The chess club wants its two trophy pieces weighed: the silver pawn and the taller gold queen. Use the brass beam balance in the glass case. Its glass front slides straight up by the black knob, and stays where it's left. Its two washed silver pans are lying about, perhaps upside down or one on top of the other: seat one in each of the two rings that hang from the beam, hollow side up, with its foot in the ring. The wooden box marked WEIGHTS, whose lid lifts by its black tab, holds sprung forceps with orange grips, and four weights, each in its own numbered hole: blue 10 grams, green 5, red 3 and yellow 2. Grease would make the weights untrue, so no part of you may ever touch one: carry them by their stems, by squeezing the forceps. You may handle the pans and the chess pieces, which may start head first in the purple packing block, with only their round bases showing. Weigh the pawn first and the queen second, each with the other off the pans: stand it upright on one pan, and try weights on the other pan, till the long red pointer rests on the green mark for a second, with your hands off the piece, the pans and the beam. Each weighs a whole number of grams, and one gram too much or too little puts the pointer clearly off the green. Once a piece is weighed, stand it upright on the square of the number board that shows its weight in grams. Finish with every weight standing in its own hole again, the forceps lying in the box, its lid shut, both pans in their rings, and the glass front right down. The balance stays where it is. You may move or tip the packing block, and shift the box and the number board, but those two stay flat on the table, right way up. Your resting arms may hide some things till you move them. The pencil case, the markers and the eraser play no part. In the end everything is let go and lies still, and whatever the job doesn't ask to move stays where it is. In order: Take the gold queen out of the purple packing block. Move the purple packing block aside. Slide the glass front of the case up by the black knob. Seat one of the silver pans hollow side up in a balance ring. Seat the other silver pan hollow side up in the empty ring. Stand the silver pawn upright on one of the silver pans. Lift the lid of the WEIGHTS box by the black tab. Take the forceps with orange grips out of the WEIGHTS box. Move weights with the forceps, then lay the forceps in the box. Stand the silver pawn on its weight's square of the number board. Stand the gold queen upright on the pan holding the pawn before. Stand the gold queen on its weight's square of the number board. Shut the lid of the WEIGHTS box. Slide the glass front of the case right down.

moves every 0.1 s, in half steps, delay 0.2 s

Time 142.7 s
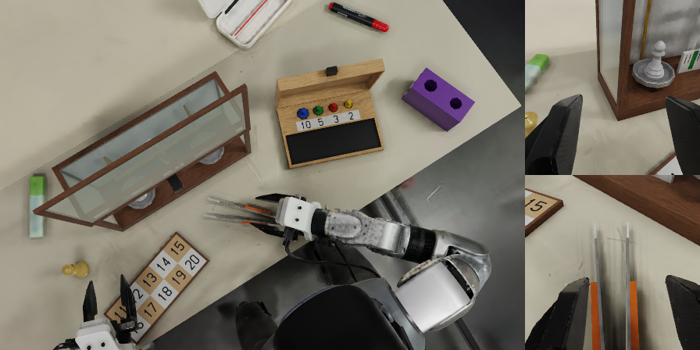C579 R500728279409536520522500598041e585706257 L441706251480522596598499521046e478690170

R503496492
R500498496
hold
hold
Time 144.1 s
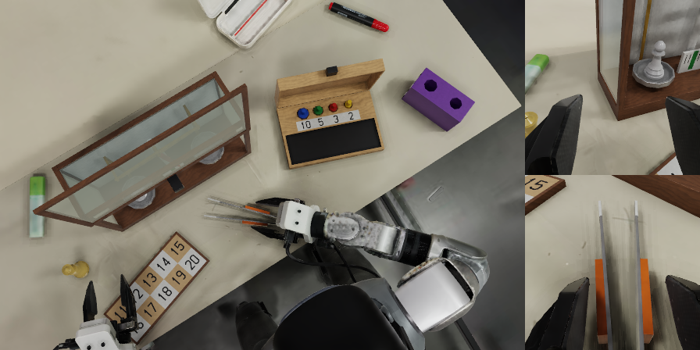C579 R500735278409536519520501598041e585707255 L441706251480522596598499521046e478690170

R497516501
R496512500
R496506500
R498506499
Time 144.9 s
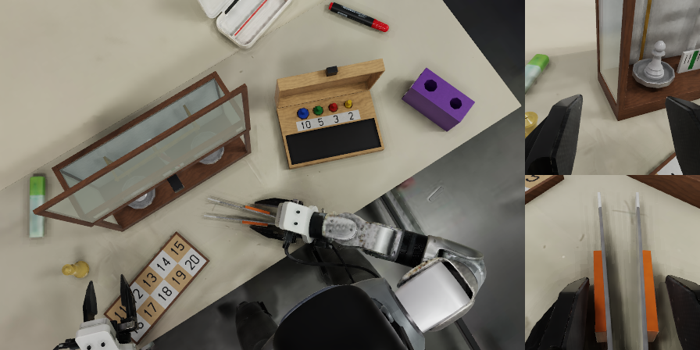C579 R499737278408535519520500598035e584708255 L441706251480522596598499521046e478690170

R501506498
R500504500
R500504500
R503504499
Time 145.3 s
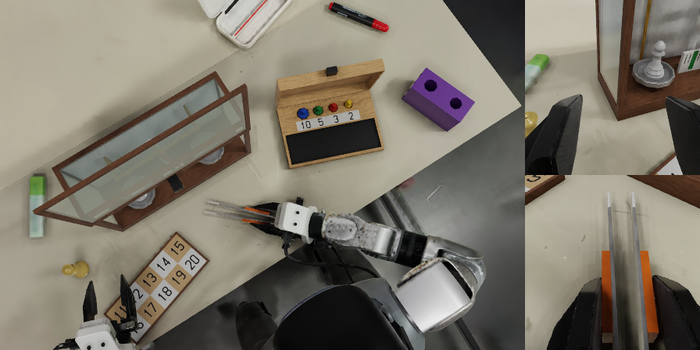C579 R499737278408535519520500598026e583708255 L441706251480522596598499521046e478690170

R503504499
R503504499
R503504499
R503504499
R503504499
R503504499
hold
R503482499
R502460501
R514448511501508503500
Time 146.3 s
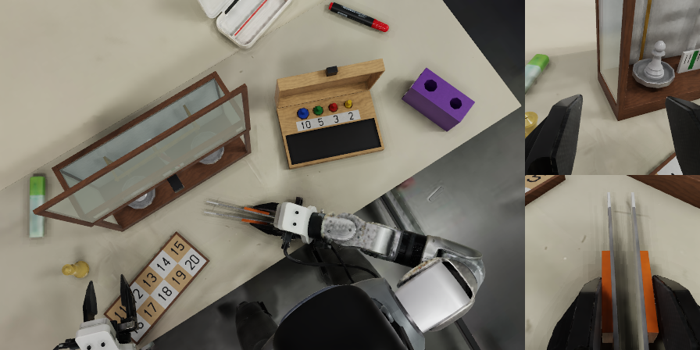C579 R499737278408536519520500598026e584708255 L441706251480522596598499521046e478690170

R523436524503518509500
R537438538507530514500
R546444546512536515500
R551450550512540515500
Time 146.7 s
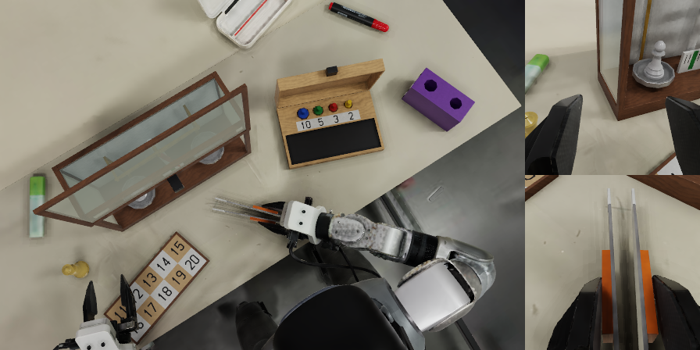C579 R505733280412540526528500596026e588705252 L441706251480522596598499521046e478690170

R550450549515540517500
R550452549514542516500
R551456550515542514500
R549456553513542513500
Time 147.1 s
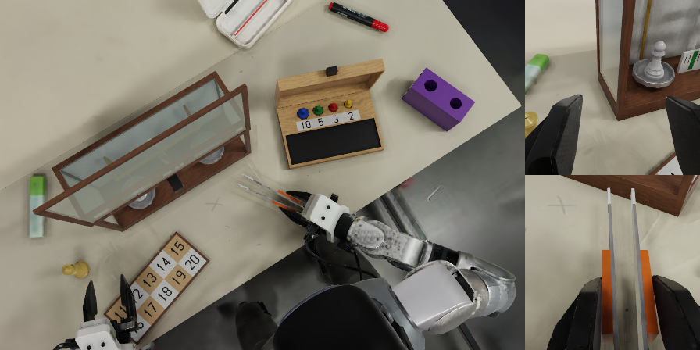C579 R515731285419538545548498588026e593702246 L441706251480522596598499521046e478690170

R549460557511542512500
R547464564507542512500
R543466566504542512500
R528472549502528511500
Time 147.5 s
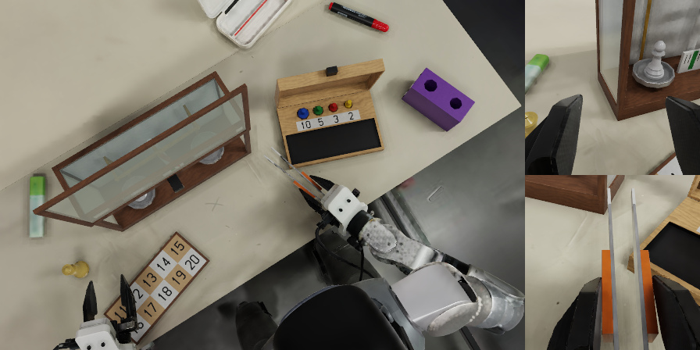C579 R524728293432535565568495573026e594701241 L441706251480522596598499521046e478690170

R521478545502524508500
R516476546502520508500
R516476546502520508500
R515478540502518508500
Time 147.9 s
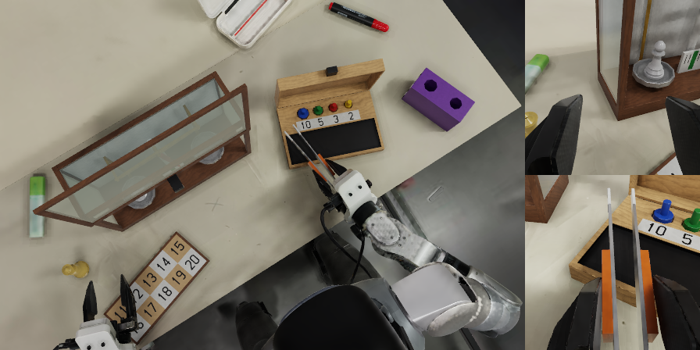C579 R531727302446535576581497559026e593702240 L441706251480522596598499521046e478690170

R512480534502516508500
R506486528503512507500
R505492522503508507500
R503494518505506508500
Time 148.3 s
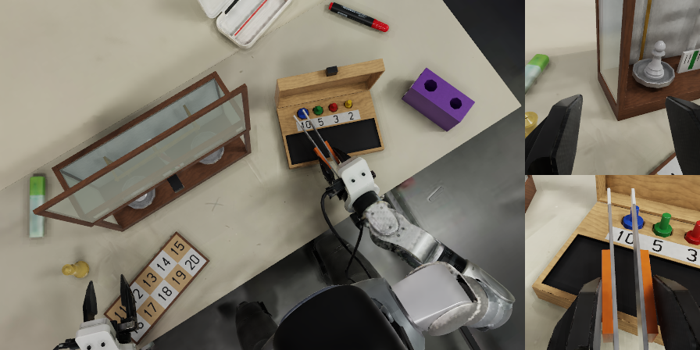C579 R533727307452537580585498552026e591704241 L441706251480522596598499521046e478690170

R503494518505506508500
R499490521506506509500
R498486518506506509500
R496482514506504509500
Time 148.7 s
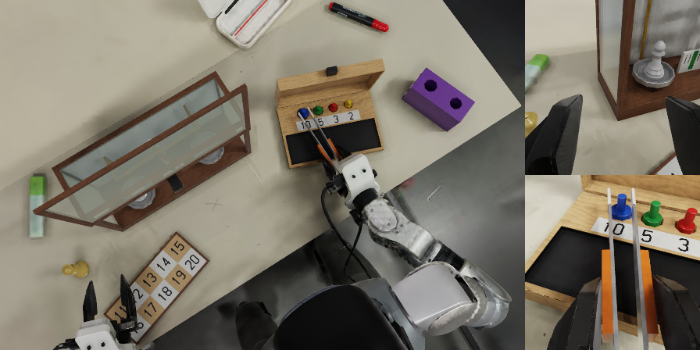C579 R534730308455539580587498550026e590704242 L441706251480522596598499521046e478690170

R495478511509502508500
R495478511509502508500
R495478511509502508500
R495478508507502507500
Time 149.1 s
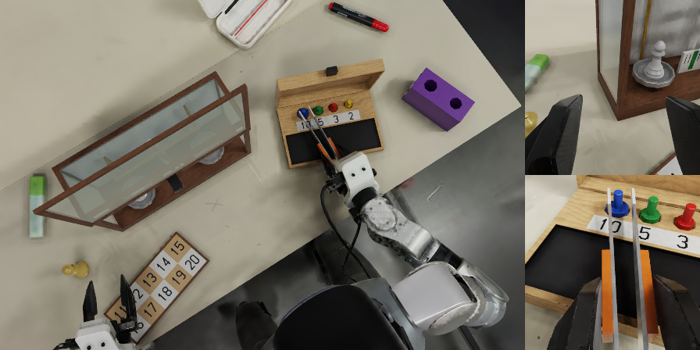C579 R535730309456539581588499548026e590705242 L441706251480522596598499521046e478690170

R496482507506500506500
R497486505
R498490503
R499494502
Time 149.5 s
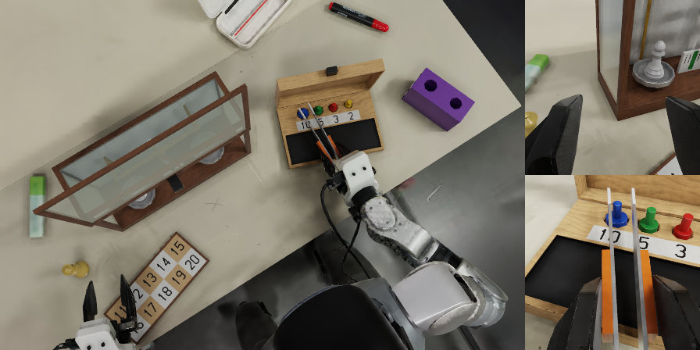C579 R534728309455535582588500548026e590705242 L441706251480522596598499521046e478690170

hold
hold
hold
hold
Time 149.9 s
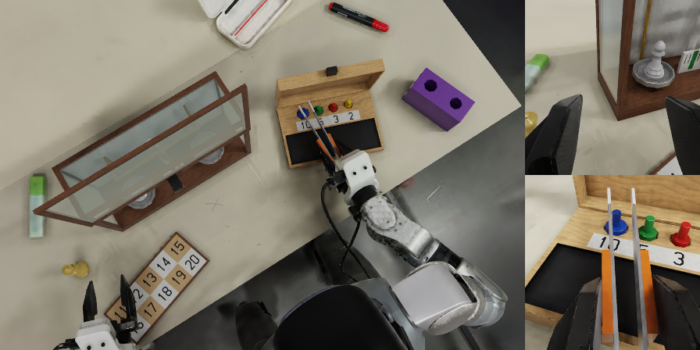C579 R534728310455534582588500548026e589705242 L441706251480522596598499521046e478690170

hold
R498506499
R495512497
R495514497
R495518497
R497518498
R497516498
R499510497
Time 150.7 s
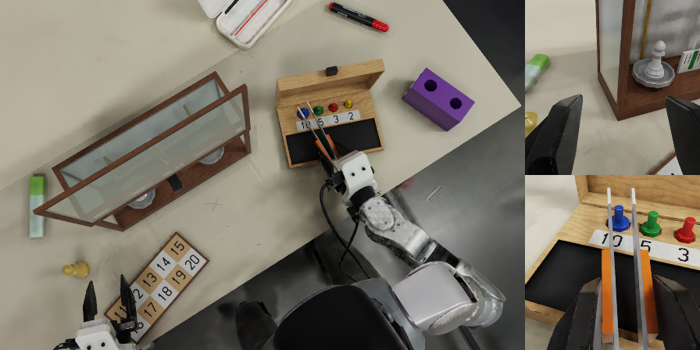C579 R533730310455534583588501548026e589706242 L441706251480522596598499521046e478690170

R498504499
R498504499
R499504497
R499504497
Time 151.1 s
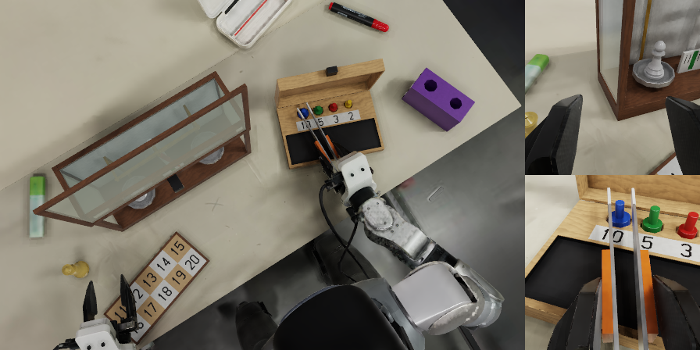C579 R533730310455534582588501548026e588706242 L441706251480522596598499521046e478690170

R499504497
hold
hold
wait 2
R500506500
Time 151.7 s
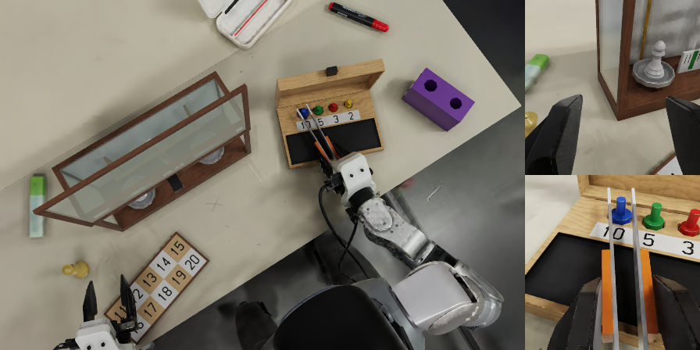C579 R533731309455534582588500548026e588706241 L441706251480522596598499521046e478690170

R502514501
R502512501
R499504502
R499500502
hold
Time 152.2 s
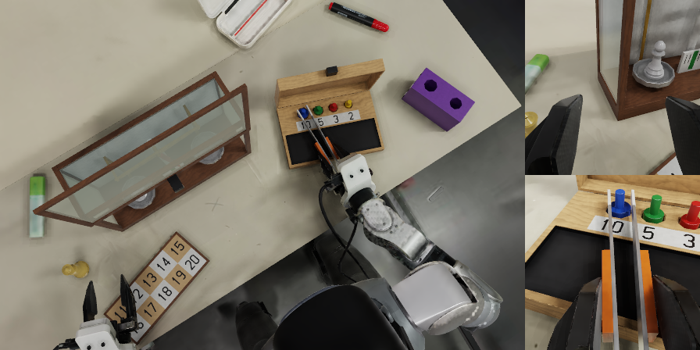C579 R534732309455534582588500548026e588706241 L441706251480522596598499521046e478690170

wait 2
R500500500500500500474
R500500500500500500474
R500500500500500500479
R500500500500500500479
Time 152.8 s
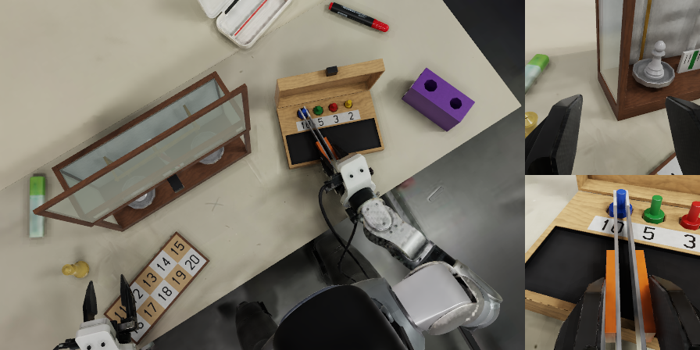C579 R533732309455534582588500548022e588706241 L441706251480522596598499521046e478690170

R500500500500500500479
R500490500
R500480500
R496464495500494500490
R494454491500486500490
